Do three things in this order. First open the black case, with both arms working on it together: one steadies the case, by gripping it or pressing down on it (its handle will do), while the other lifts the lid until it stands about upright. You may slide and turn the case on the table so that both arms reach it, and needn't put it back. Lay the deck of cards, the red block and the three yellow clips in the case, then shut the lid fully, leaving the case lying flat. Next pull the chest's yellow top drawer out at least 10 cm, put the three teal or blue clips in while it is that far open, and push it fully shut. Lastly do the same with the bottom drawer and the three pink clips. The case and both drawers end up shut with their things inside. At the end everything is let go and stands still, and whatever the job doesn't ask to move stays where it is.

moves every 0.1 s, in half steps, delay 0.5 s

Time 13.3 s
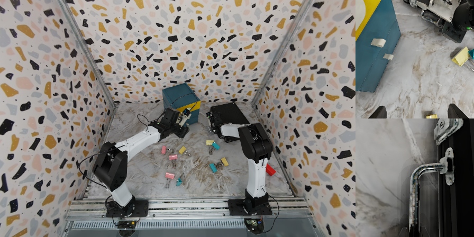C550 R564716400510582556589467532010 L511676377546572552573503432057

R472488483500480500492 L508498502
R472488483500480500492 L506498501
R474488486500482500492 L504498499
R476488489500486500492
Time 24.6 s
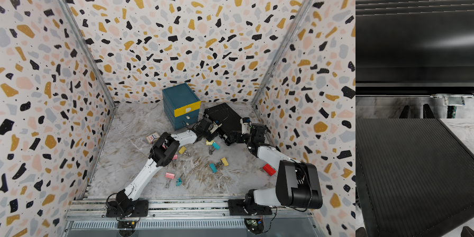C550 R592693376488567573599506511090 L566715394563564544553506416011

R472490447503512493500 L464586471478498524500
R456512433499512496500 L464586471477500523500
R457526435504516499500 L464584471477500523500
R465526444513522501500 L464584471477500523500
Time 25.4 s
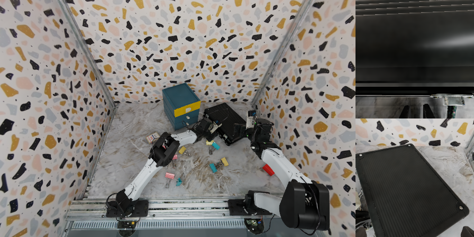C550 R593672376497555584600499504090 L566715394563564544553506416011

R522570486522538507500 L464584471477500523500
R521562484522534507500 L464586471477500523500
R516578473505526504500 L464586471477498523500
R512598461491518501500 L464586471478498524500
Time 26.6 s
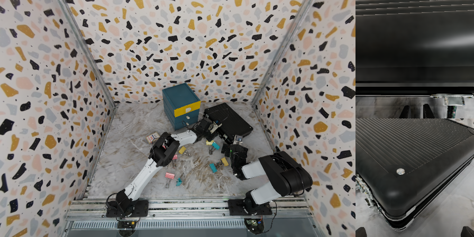C550 R586707363519550584598501478090 L566715394563564544553506416011

R502506496 L464586471477500523500
L464586471477500523500
L464586471478498524500
L464584471478498524500
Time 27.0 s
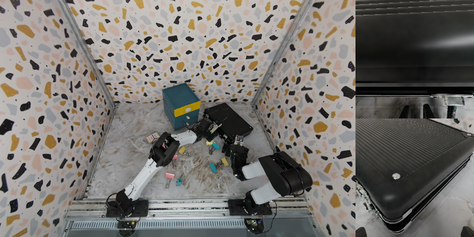C550 R587706363521549585597501476090 L566715394563564544553506416011

L464586471477498523500
R478514510489476505500 L464586471477500523500
R456526520478454510500 L464586471477500523500
R454524535473442510500 L464584471477500523500
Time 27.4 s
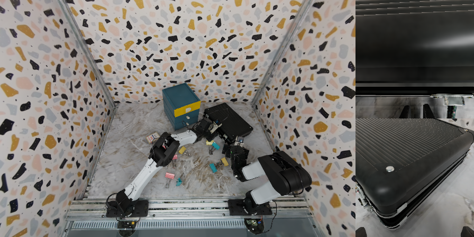C550 R588707362522549584597500475090 L566715394563564544553506416011

R458514549472438509500 L464586471478498524500
R473498557482446505500 L464586471478498524500
R484494552486456500500 L464586471477498523500
R495498537491470497500 L464586471477500523500
R505500526495482496500 L464584471477500523500
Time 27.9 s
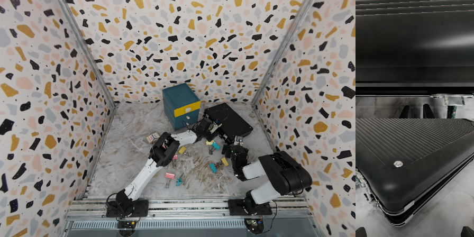C550 R586709363513554583599502483090 L566715394563564544553506416011

R509500518498488497500 L464584471477500523500
R510494519501490497500 L464586471478498524500
R513490520502492499500 L464586471478498524500
R516490521502494499500 L464586471477498523500
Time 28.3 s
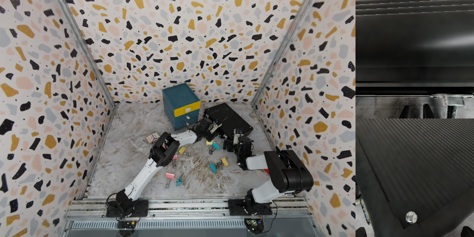C550 R586707372498558581600504500090 L566715394563564544553506416011

R513488520 L464586471477500523500
R512486521 L464584471477500523500
R512482521 L464586471477500523500
R510482522505500497500 L464586471478498524500
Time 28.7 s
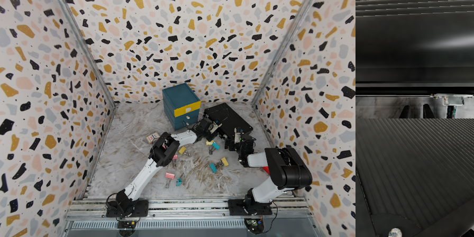C550 R588709374495561579600502504090 L566715394563564544553506416011

R510480522505500497500 L464586471478498524500
R510480522506500498500 L464586471478498524500
R510478519508500497500 L464586471477500523500
R509478521509500499500 L464586471477500523500
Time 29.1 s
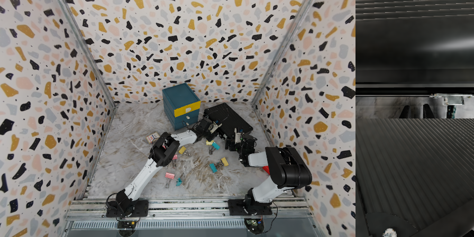C550 R589710374493562578600503507090 L566715394563564544553506416011

R515474519502500499500 L464586471477500523500
R522472514496498501500 L464586471477498523500
R527456518 L464586471478498524500
R532436520 L464586471478498524500
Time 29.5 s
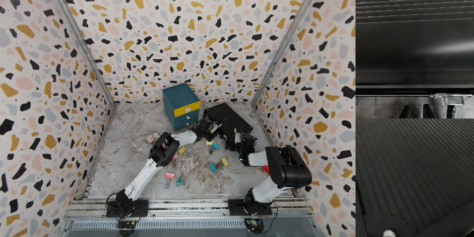C550 R589710374493563577600503507090 L566715394563564544553506416011

R534420523508506497500 L464584471477498523500
R538408528512508497500 L464584471478498524500
R542402530517510496500 L464584471478498524500
R543400532518510495500 L464586471478498524500
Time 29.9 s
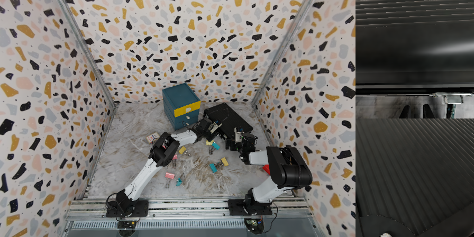C550 R589711374490567574600504509090 L566715394563564544553506416011

R545394535520510494500 L464584471478498524500
R548392536520512494500 L464586471478498524500
R549388537522512493500 L464584471478498524500
R549386537523512492500 L464586471478498524500
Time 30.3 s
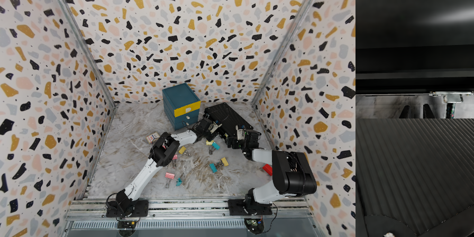C550 R590706374487570570599506512090 L566715394563564544553505415011

R550384539523512492500 L462586472478498524500
R551382541525514491500 L462586472478498524500
R544384533528516488500 L464586471478498524500
R538384528532518486500 L462586472478498524500
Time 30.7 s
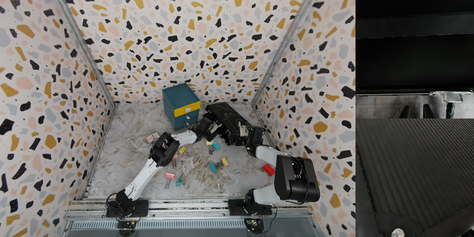C550 R592699375486571569599508512090 L566715394563564544553505415011

R511404502532518486500 L462586472478498524500
R487424477529518490500 L462586472478498524500
R465438461532518493500 L464586471478498524500
R447470446528514498500 L464586471478498524500
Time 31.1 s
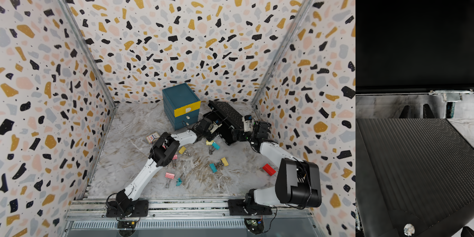C550 R595690377487570570599507511090 L566715394563564544553505415011

R466512460528522503500 L464586471478498524500
R489534476535532506500 L462586472478498524500
R506560484532538508500 L462586472478498524500
R510568486528538510500 L464586471478498524500
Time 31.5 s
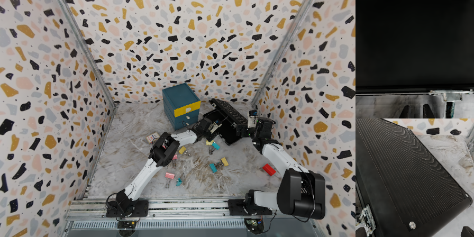C550 R597676378497559580600499504090 L566715394563564544553505415010

R512564485525534510500 L464586471478498524500
R509558484524530511500 L464586471478498524500
R503578472507522507500 L462586472478498524500
R496600462492514506500 L464586471478498524500
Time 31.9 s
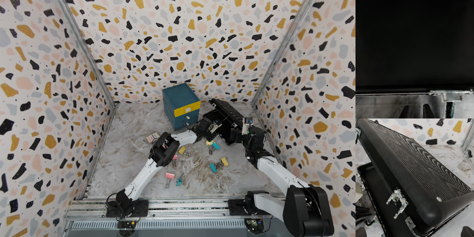C550 R590680372504549587600498496090 L566715394563564544553505415010

R496570469493508504500 L464586471478498524500
R498532479498506504500 L462586472478498524500
R498494494508504504500 L462586472478498524500
R497490495508502504500 L462586472478498524500
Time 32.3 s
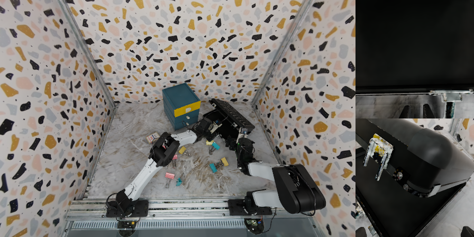C550 R590695369516546587599499483090 L566715394563564544553505415010

R496496493 L464586471478498524500
R496500491 L464586471478498524500
R498504489 L462586472478498524500
R499504491 L462586472478498524500
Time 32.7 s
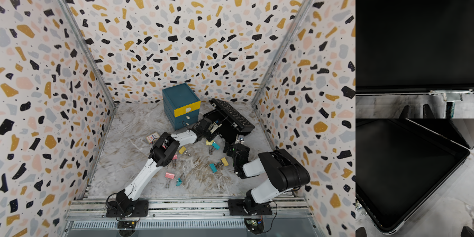C550 R590708365520552583597499477090 L566715394563564544553505415010

R499500496 L464586471478498524500
L464586471478498524500
L464586471478498524500
L462586472478498524500
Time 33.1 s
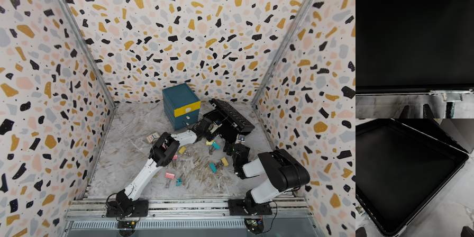C550 R590707365520549585597501477090 L566715394563564544553505415010

R501504497 L462586472478498524500
R501504497 L464586471478498524500
R502484521512494499500 L462586472478498524500
R503466541526488502500 L464586471478498524500
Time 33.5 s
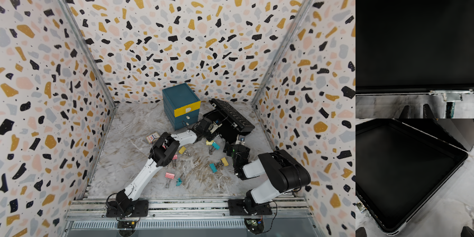C550 R590707364520549585597501477090 L566715394563564544553505415010

R512476550524486501500 L464586471478498524500
R521488551519488497500 L462586472478498524500
R521500546508488494500 L462586472478498524500
R520506542500488493500 L464586471478498524500
R518496534492490496500 L464586471478498524500
R515494523483492497500 L464586471478498524500
